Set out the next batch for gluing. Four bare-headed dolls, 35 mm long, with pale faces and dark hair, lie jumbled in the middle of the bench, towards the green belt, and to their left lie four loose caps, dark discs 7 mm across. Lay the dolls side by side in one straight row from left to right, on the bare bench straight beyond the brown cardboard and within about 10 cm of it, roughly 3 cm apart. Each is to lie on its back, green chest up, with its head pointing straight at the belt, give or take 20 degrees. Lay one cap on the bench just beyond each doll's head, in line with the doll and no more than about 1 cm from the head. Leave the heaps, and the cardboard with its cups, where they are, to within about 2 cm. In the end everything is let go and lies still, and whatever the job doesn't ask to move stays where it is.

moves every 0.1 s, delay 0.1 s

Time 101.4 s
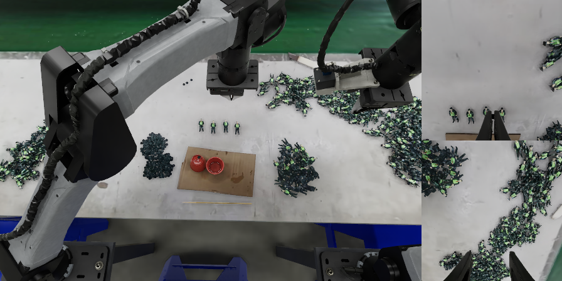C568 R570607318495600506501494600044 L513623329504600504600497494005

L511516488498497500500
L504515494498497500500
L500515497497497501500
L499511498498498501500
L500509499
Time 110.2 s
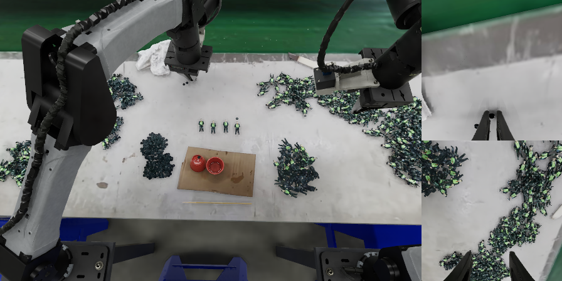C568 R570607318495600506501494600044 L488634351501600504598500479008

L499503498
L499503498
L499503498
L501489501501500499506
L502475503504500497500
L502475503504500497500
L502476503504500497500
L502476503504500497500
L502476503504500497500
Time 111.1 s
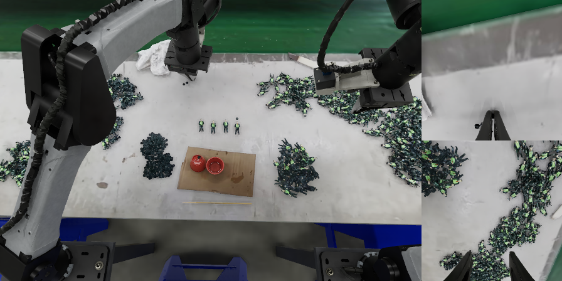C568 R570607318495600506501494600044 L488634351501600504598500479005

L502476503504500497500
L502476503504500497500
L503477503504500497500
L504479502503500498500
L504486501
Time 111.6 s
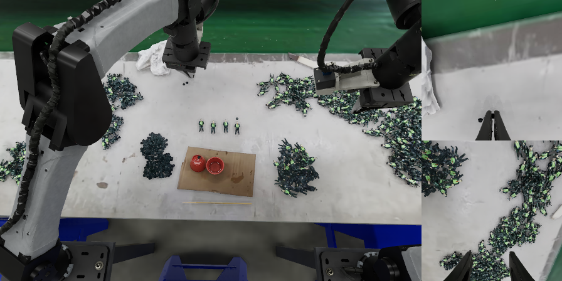C568 R570607318495600506501494600044 L488631352502600507598499480005

L504494500
L503499499
L503502499
L502502500
L502502501
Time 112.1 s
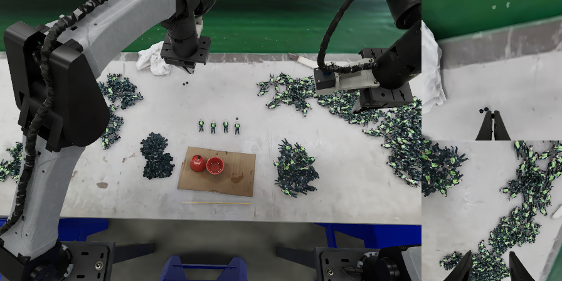C568 R570607318495600506501494600044 L488628352503600508598499480005

L501503500
L500504500
L500505499
L500505499
L500505499
L500505499
L509494489500498500500
L517484479499495499500
L526483469499494499500
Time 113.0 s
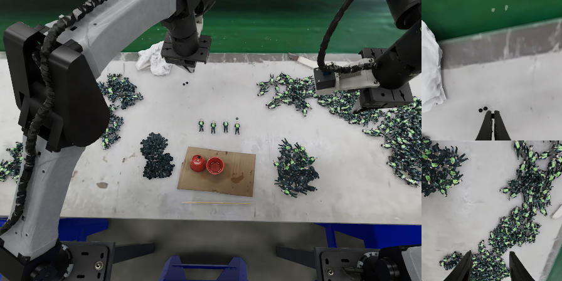C568 R570607318495600506501494600043 L489628352503600507598499481005

L530480464501493498500
L528479465502492498500
L527482468503491497500
L528485473504490497500
L526489473503490497500
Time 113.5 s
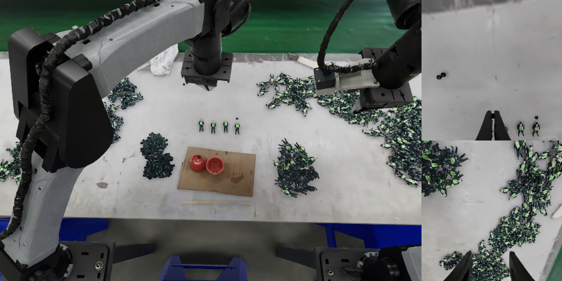C568 R570607318495600506501494600043 L500625337502600505599499486005

L525497475503491497500
L521501479503491497500
L517503484504491497500
L511498494504493497500
L506492501505495497500
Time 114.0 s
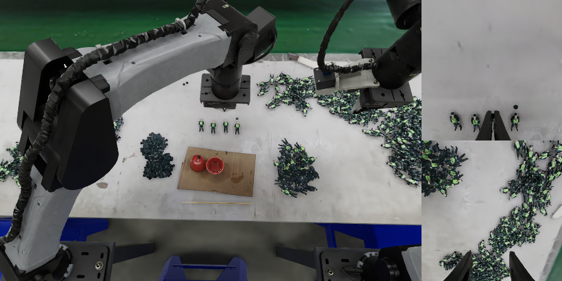C568 R570607318495600506501494600043 L509630325502600504600499494005

L503488505505497498500
L501488504504498498500
L499488504503498499500
L499489504503499499500
L499490503503499499500
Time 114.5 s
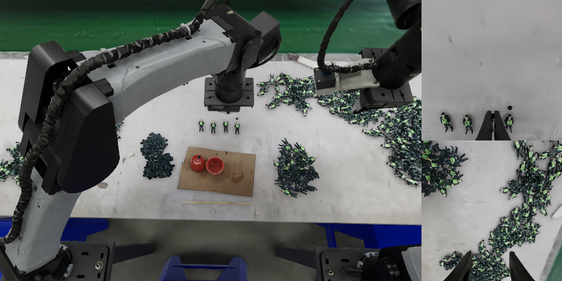C568 R570607318495600506501494600043 L510630325503600505600497496005

L499498501501499501500
L497508499
L497515498498500503500
L497518497497500503500
L498518498497500503500
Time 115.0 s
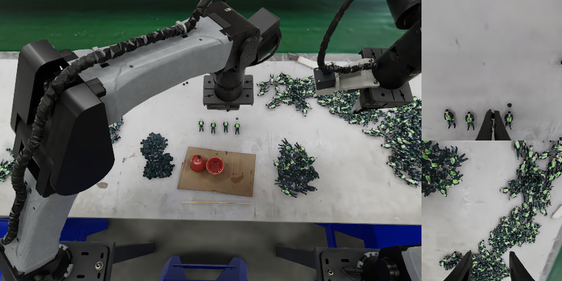C568 R570607318495600506501494600043 L510628325503600507600497497005

L497520497496500504500
L497523497496501504500
L497523497496501504500
L497523496496501504500
L497523496496501504500
L497523495496501504500
L497524495496501504500
L497525494496500504500
L497524495496500504500
L496522496496500504500
L497521496496500504500
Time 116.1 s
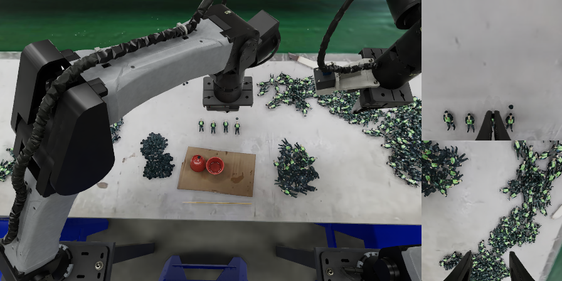C568 R570607318495600506501494600043 L510629325503600507600497498005

L497521496496501504500
L497521496496501504500
L497518497497501503500
L498510498
L500503499
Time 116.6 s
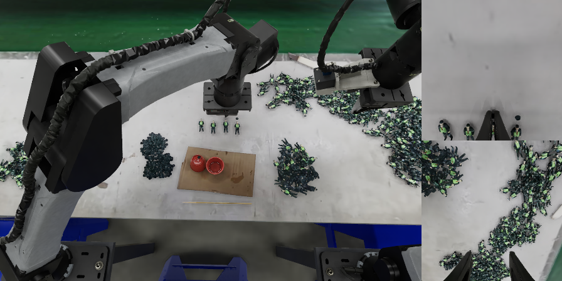C568 R570607318495600506501494600043 L509634324500600504600500498005

hold
hold
L500500500500500500514
L500499500500500500510
L501499500500500499506
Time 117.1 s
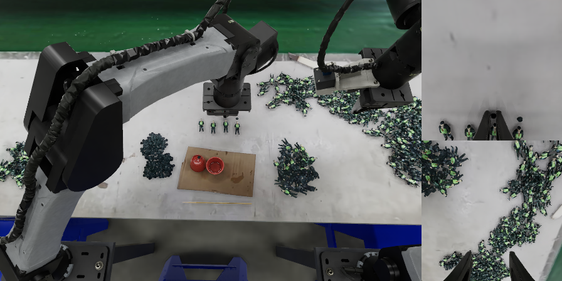C568 R570607318495600506501494600043 L508634324499600504600501498013

hold
L503486501502500497500
L505472503504500494500
L505469503505500494500
L505466503505500494500
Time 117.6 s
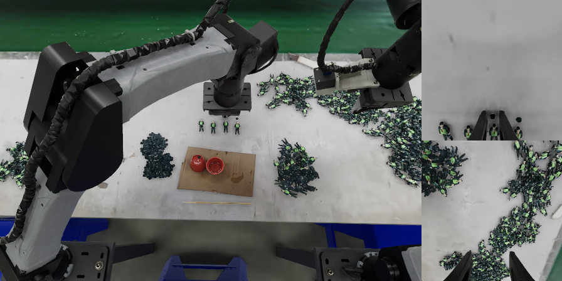C568 R570607318495600506501494600043 L509634324500600505600501498016

L497464511504509495512
L489465517503517497512
L482468524502524498507
L476470529501527499500
L473476529501530499500
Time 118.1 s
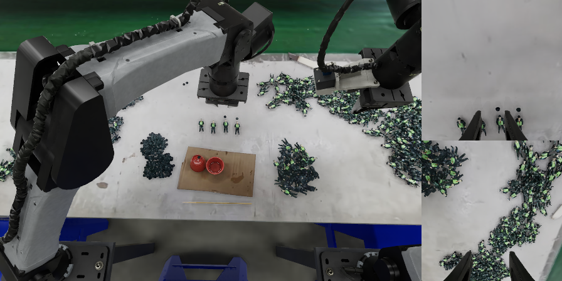C568 R570607318495600506501494600043 L506627330503600508599499484027

L473483525499532500500
L474491521498533502500
L476493522498533502500
L476499522498533502500
L474501521497533502500
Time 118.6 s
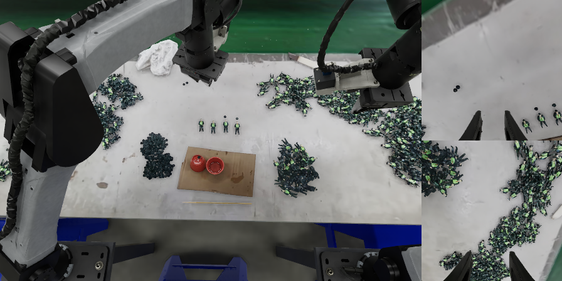C568 R570607318495600506501494600043 L495623342503600508587501452027

L477508519497533502500
L482512515498531502500
L489512508498525501500
L497506503498517499500
L500502502499510498500
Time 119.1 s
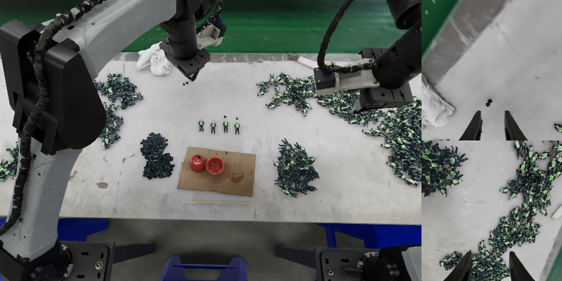C568 R570607318495600506501494600043 L486627349500600504567503426027

L501500501499505498500
L501499501499503498500
L501499502
L501499502
L501504500498500498500
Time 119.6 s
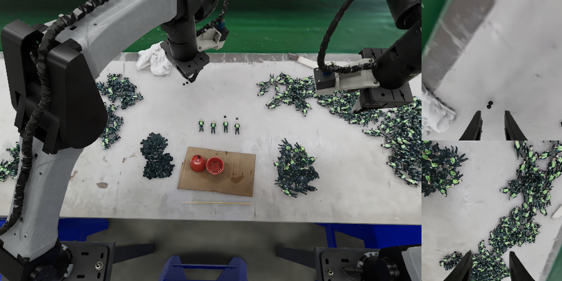C568 R570607318495600506501494600043 L486628349500600504562503421027

L500508498498500499500
L500511497497500500500
L499513496497500501500
L499515495496500501500
L499514496497500501500
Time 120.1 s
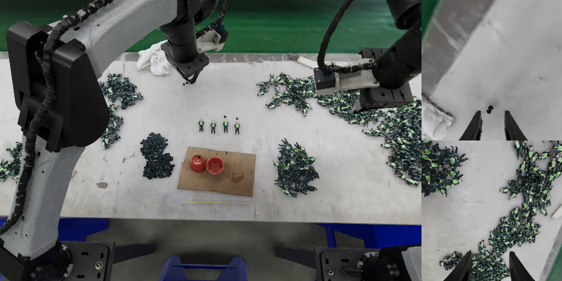C568 R570607318495600506501494600043 L486631349500600502562501421027

L499513496497499501500
L499512496497499501500
L499511496
L499508497
L499505497
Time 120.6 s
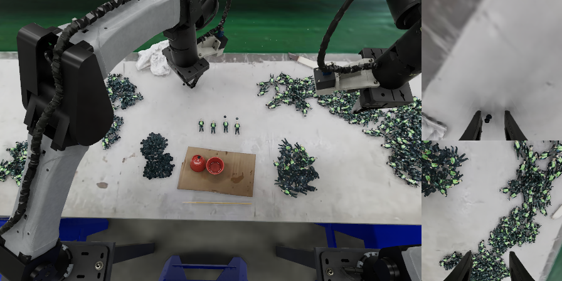C568 R570607318495600506501494600043 L486634348499600499561500421027

L500504498
L500504498
L500504498
L500503498
L500504498
L500504498
L500503498
L500503498
L500503498
L500503498
L500503498
L501487501502500499500
L503472504506500497500
L503472504506500497500
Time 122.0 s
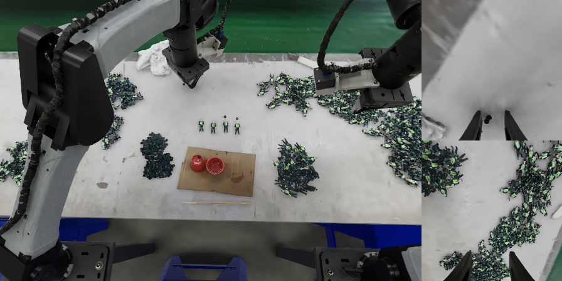C568 R570607318495600506501494600043 L486634348499600499562500422027

L503473503505500497500
L503473504505500497500
L503473505505501497500
L503473505505501497500
L503473505505500497500
L503475505506500497500
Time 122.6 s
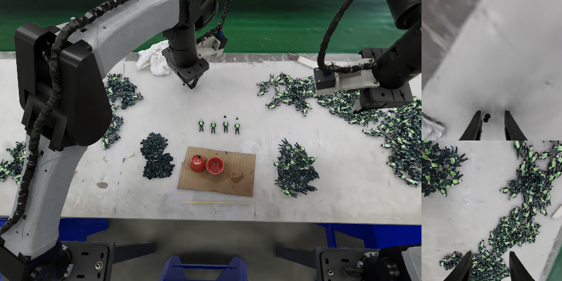C568 R570607318495600506501494600043 L486633348500600499562499422027

L502480505505500498500
L501489503
hold
L499506499
L499506499
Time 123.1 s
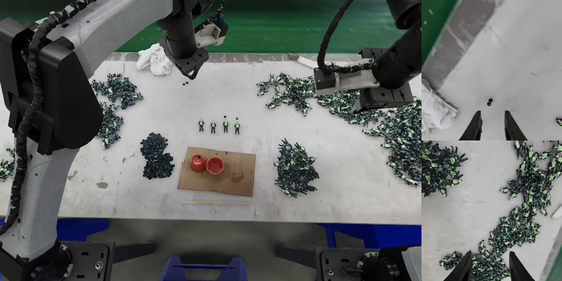C568 R570607318495600506501494600043 L487626349503600505562502422027

L499506500
L499506499
L499505499
L500505499
L500505499
L500505499
L500505500
L500504500
L499503500499507501500
L499501500500514501500
L499499499501520501500
L499499498501523501500
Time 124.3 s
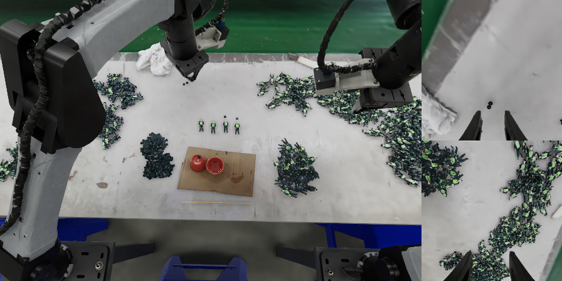C568 R570607318495600506501494600043 L487628349502600503558501418027

L499500498501524501500
L498500497501525501500
L499499498501519501500
L500497499501513500500
L501495501502508499500
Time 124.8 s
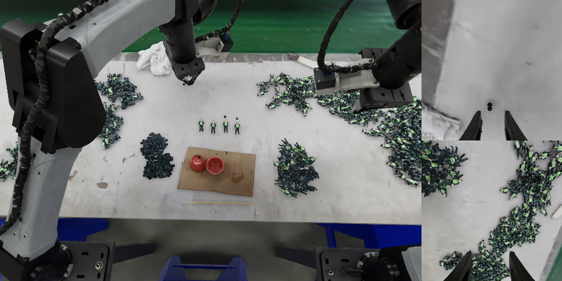C568 R570607318495600506501494600043 L486630348501600502537501407027

L501495501501505499500
L501495501501503499500
L501495501501503499500
L500501499500502499500
L500505498499501500500
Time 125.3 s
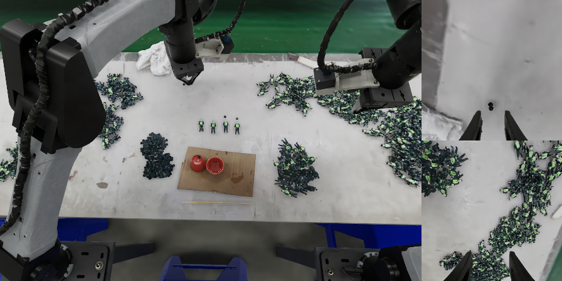C568 R570607318495600506501494600043 L486630348500600502532502405027

L499509497
L499509497498500501500
L499511497
L500511498497500501500
L499514497497500501500
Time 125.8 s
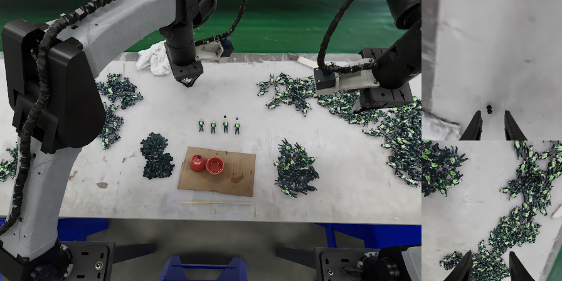C568 R570607318495600506501494600043 L485631347500600501531501405027

L499516497497500501500
L499513497497499501500
L499512497497499501500
L499511497497499501500
L499510497497499501500
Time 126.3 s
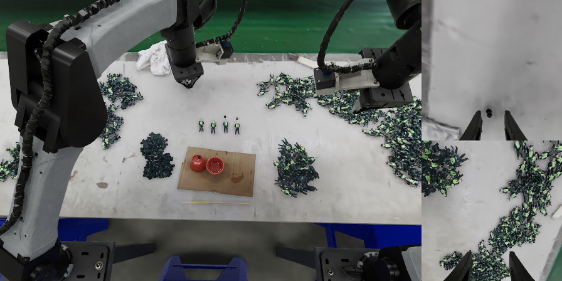C568 R570607318495600506501494600043 L485633347500600500531500405027

L499509497
L500508498
L500506498
L500504499
L500504499
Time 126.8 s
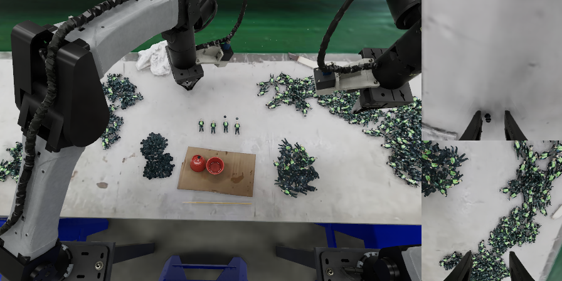C568 R570607318495600506501494600043 L485634347499600499531500405027

L500504499
L500503499
L500503499
L500503499
L500503499
L500503499
L500503499
L500503499
L500503498499500500478
L500503498499500500478
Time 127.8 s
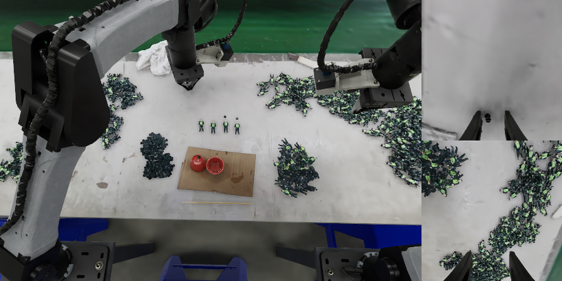C568 R570607318495600506501494600043 L485634347499600499532499405022

L500503498499501500490
L499503497
L499503497
L499503497
L500489500502501499506
L502475502505501497500
L501475502505501498500
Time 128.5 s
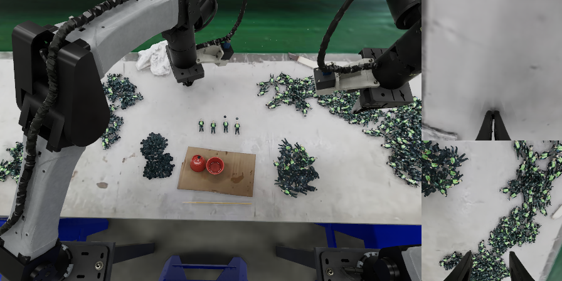C568 R570607318495600506501494600043 L485634347500600500532500405005

L502476502504501498500
L502476502504501498500
L501476503504500498500
L501476503504500498500
L502476503504501498500
L502476502504501498500
L502477504505500498500
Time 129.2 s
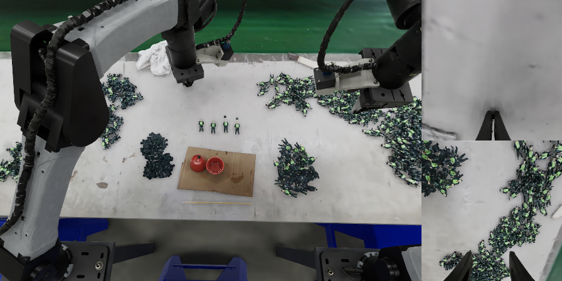C568 R570607318495600506501494600043 L485634347500600499532499405005

L502479506505500498500
L501487505504500498500
L500497503
L500503501
L500505500
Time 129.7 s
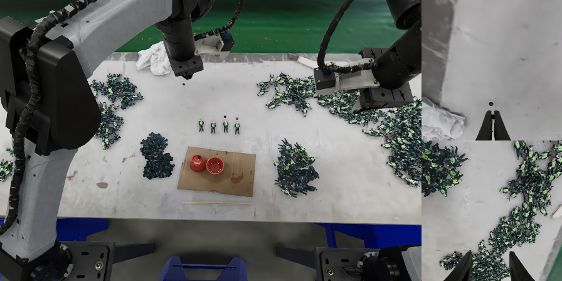C568 R570607318495600506501494600043 L486627348502600503532502405005

L500505500
L499505500
L499505500
L499505500
L500503500
L500502501
hold
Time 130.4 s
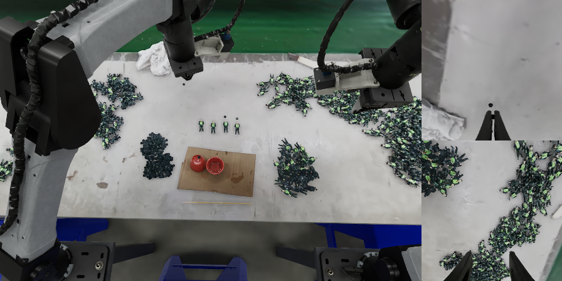C568 R570607318495600506501494600043 L486628348502600503532502405005

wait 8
L500501500499477500500
L500502500499454499500
L504493495498450498500
L508485489498455498500
L513482482499462498500
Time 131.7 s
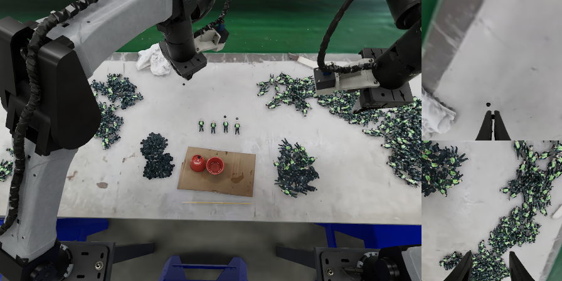C568 R570607318495600506501494600043 L486628348502600503560501420005

L519480475499466498500
L521481470500468498500
L521481470500468497500
L519484472501468497500
L520487475501468497500
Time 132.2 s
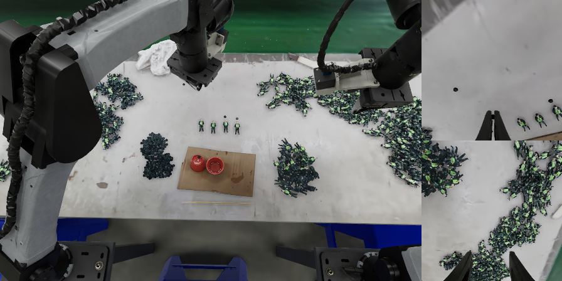C568 R570607318495600506501494600043 L493626337501600501585500448005

L520490475502468497500
L522492475502468496500
L519498477502468496500
L517502482502469496500
L511501490502475496500
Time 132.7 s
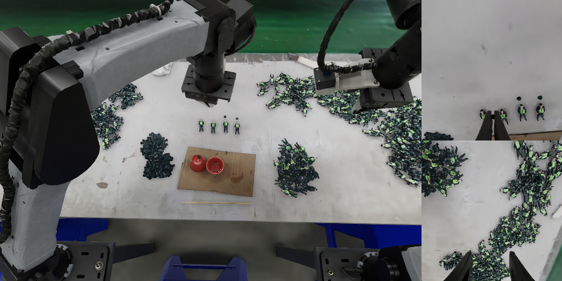C568 R570607318495600506501494600043 L500627326501600501598499479005

L507497497502483496500
L504492501503490497500
L503490501503494497500
L501490500502496498500
L500490499501497499500
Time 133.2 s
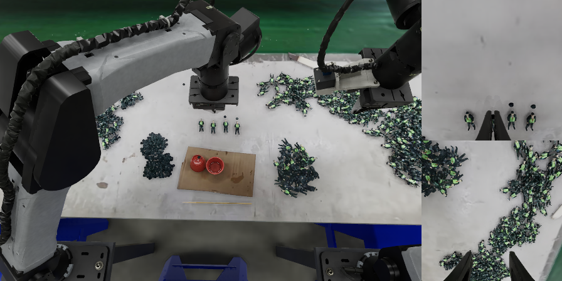C568 R570607318495600506501494600043 L503630325502600502600498495005

L499489499501497499500
L498496498500498500500
L498503497499499501500
L497511496497500502500
L496515496497500503500
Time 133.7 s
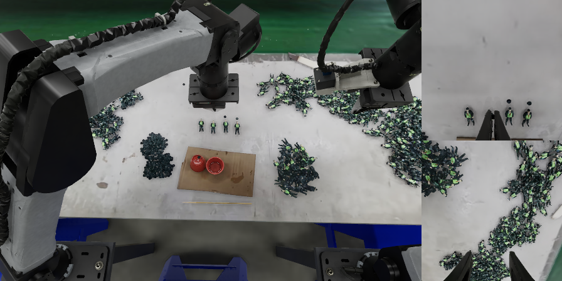C568 R570607318495600506501494600043 L503628325503600503600497497005

L496517496496500503500
L496520495496500504500
L496521496496500504500
L497521495496500504500
L496522495496500504500
L496522495496500504500
L497522494496501504500
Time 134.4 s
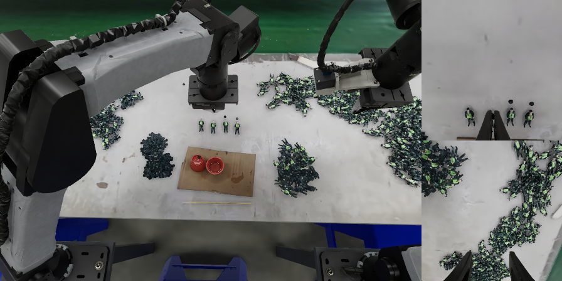C568 R570607318495600506501494600043 L502629325503600502600497498005

L497521494496501504500
L497521495496501504500
L497521495496501504500
L498520495496501503500
L498520495497501503500
L498520495496501503500
L498517495497501503500
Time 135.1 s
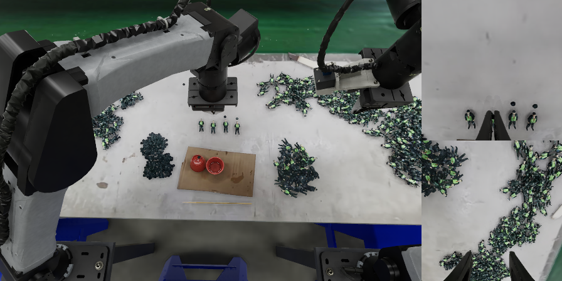C568 R570607318495600506501494600043 L502631324502600501600498498005

L499511497
L500503499
hold
hold
L500500500500500500514
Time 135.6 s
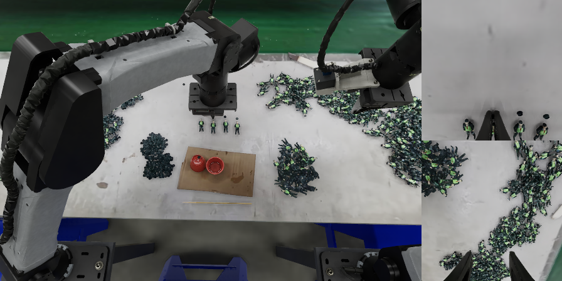C568 R570607318495600506501494600043 L501634323500600499600500498005

L500499500500500500512
L501499500500500499507
hold
L502486502502500497500
L504472504505500495500
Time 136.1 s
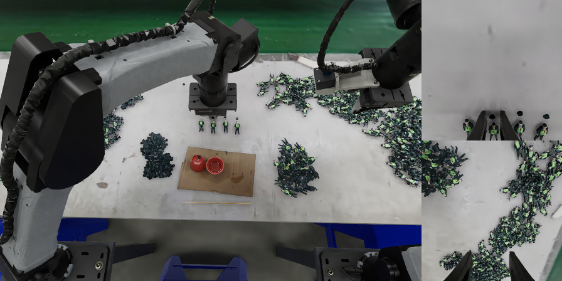C568 R570607318495600506501494600043 L501634323500600499600500497017

L505469504506500494500
L505466505506500494500
L496463515505500495500
L486462526504500496500
L488466524504500496500
L479473530503499498500
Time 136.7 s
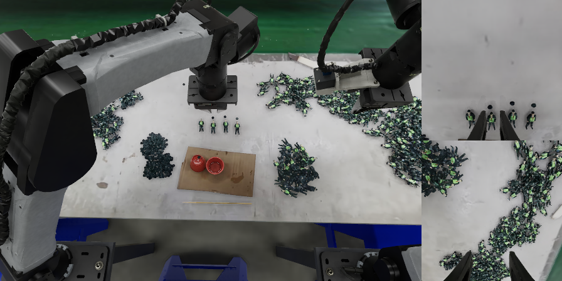C568 R570607318495600506501494600043 L501628327504600503600497497017

L473481529
L474483529
L471490533500501501500
L469496533
L472498529499502502500
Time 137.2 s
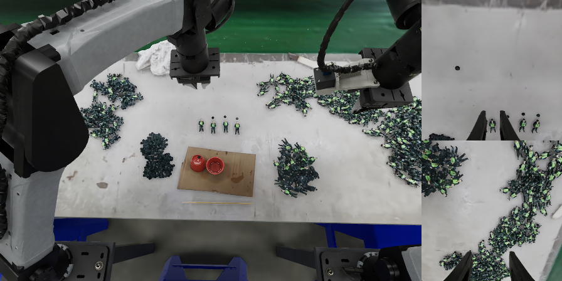C568 R570607318495600506501494600043 L493623339505600505600495499017

L473504524499502502500
L478507520499503502500
L483509517
L489505512
L492499508
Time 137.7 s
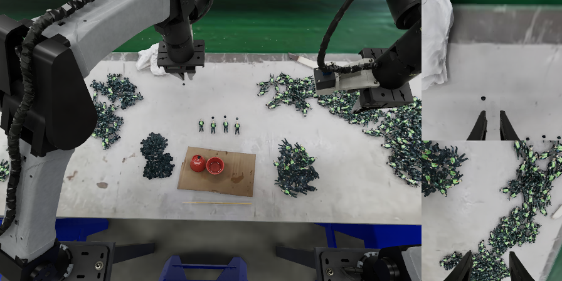C568 R570607318495600506501494600043 L485629348503600503600497498017

L496493506
L496493506
L496493505
L496493505
L496499503500499501500
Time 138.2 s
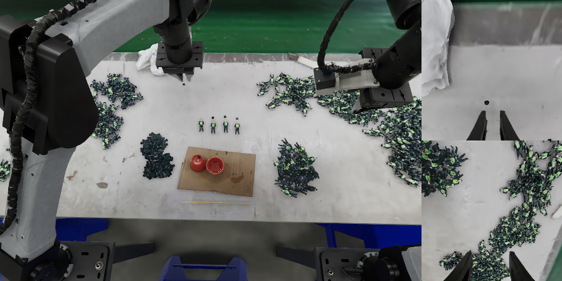C568 R570607318495600506501494600043 L484630348502600502600498496017

L496504502499499501500
L497509500
L496514497497500502500
L496515496496500503500
L495516495496500503500
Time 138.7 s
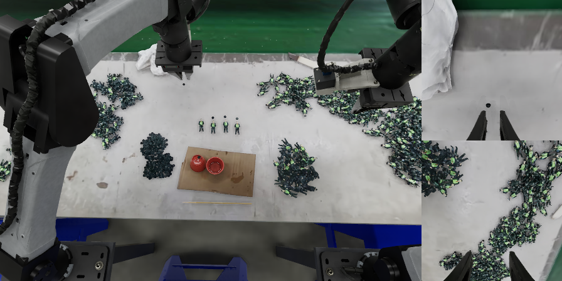C568 R570607318495600506501494600043 L484630349502600502600498496017

L496515496496499503500
L496512497497499502500
L497509497498499502500
L497506498
L497505498
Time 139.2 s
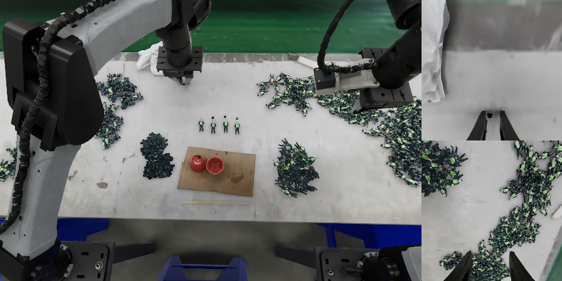C568 R570607318495600506501494600043 L483634348501600499600499496017

L497505498
L497505498
L497505498
L497505498
L497504498
L498504498
L498504498
L498504498
L498503498
L498503498
L498503498
L498503499
L498503499
L498503499
L498503499
L498503499499500501488
L498503499499500501488
L499503499
